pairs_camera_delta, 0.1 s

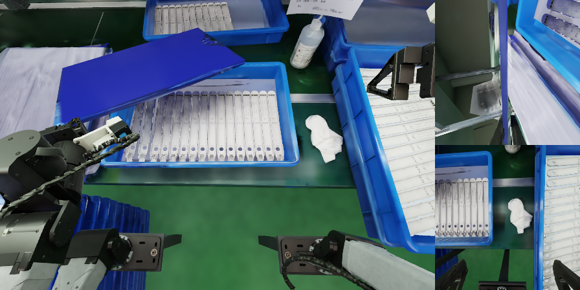R 300 -92 316, -1 -6 100, 100 3 1, 93. L -307 -47 427, -33 -68 66, 11 66 74, 7. Camera 588, -1 -39 -92

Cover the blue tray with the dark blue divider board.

R: position x=+0 y=+0 z=+0 | L: position x=+46 y=-11 z=-5 rotation rx=+2.5 ry=+8.7 rz=+15.9 grip=-7
